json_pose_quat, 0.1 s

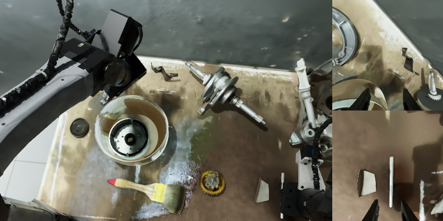R 192 -277 62, 20 1 -98, 5 -100 0, 34. L 380 154 121, 42 -1 -91, 69 -64 33, 47. Camera 93 -5 700, 35 8 -93, 22 -97 0
{"right": {"position": [0.192, -0.277, 0.062], "rotation": [0.002, -0.994, -0.023, -0.102], "gripper": 0.034}, "left": {"position": [0.380, 0.154, 0.121], "rotation": [0.095, 0.885, 0.411, 0.195], "gripper": 0.047}}

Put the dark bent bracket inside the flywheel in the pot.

{"right": {"gripper": 0.032}, "left": {"position": [0.403, 0.136, 0.114], "rotation": [0.097, 0.847, 0.492, 0.178], "gripper": 0.046}}
